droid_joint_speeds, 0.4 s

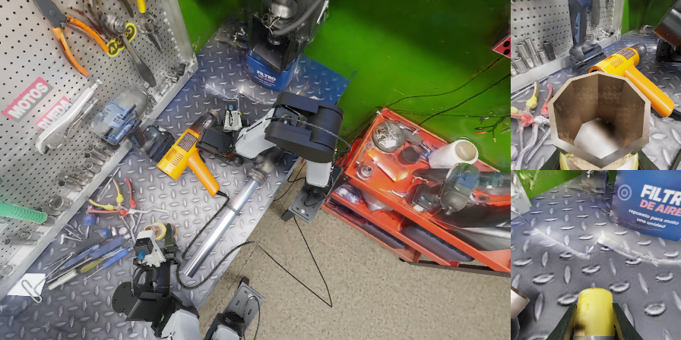R joints 17 103 39 1 58 58, 341 -278 34, 47 -75 -47, -84 -54 2, 33. L joints 5 75 13 36 49 21, 297 128 103, 65 -70 -29, -73 -68 -1, 46. Camera 66 19 804, 15 -23 -96, -83 -56 0

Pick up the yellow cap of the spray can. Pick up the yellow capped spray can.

[0.00, 0.07, -0.02, 0.09, 0.00, 0.00, 0.89, 0.00, 0.20, -0.05, 0.23, -0.01, 0.01, 0.78]
